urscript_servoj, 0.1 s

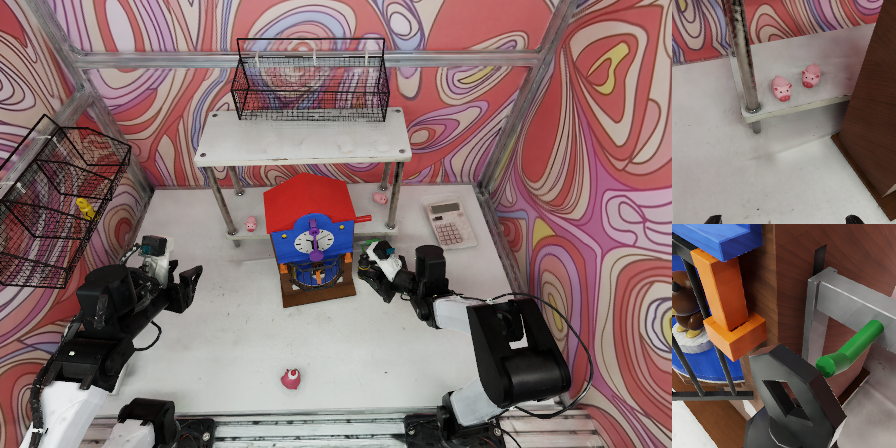R joints 10 88 29 29 -43 -21, 342 -136 115, 53 77 -35, 82 -57 0, 28. L joints -6 37 40 -27 8 4, 264 248 256, 88 -24 -42, -26 -97 0, 50. Camera -123 -58 873, 63 -1 -78, -2 -100 -1
servoj([0.1666, 1.5435, 0.5129, 0.5110, -0.7461, -0.3656]) # right
rq_move(172) # right
servoj([-0.1034, 0.6465, 0.6929, -0.4787, 0.1450, 0.0747]) # left
rq_move(107) # left

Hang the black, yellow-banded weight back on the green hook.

servoj([0.1683, 1.5380, 0.5084, 0.5190, -0.7407, -0.3612]) # right
rq_move(255) # right
rq_move(105) # left
